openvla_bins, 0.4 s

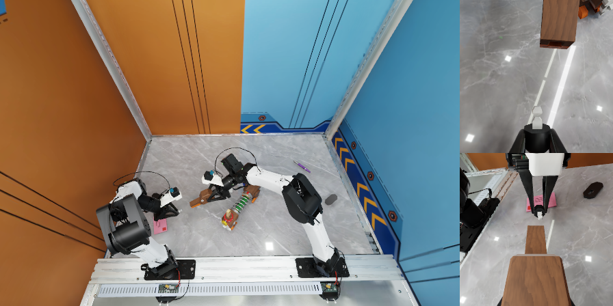R -95 197 850, -79 59 14, -27 -55 79, 38. L -248 269 855, 65 46 60, 34 53 -78, 21. Camera 892, -2 -63 -78

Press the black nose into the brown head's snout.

128 129 129 128 128 128 0 129 127 128 128 126 127 0
